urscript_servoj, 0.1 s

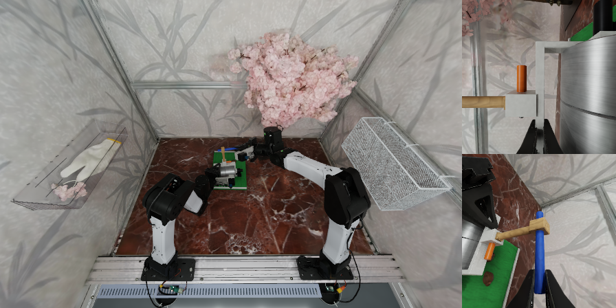R joints 25 113 85 3 -38 -81, 456 27 226, 38 87 -33, 52 10 85, 10. L joints -23 118 34 79 -3 87, 435 122 114, 93 -35 -7, -9 -2 -100, 8. Camera -54 58 797, 64 0 -77, -1 -100 0
servoj([0.4423, 1.9754, 1.4814, 0.0540, -0.6687, -1.4108]) # right
rq_move(229) # right
servoj([-0.4020, 2.0594, 0.5985, 1.3739, -0.0580, 1.5145]) # left
rq_move(234) # left

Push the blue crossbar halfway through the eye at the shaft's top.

servoj([0.4582, 1.9841, 1.4871, 0.0651, -0.6534, -1.3932]) # right
rq_move(255) # right
rq_move(255) # left
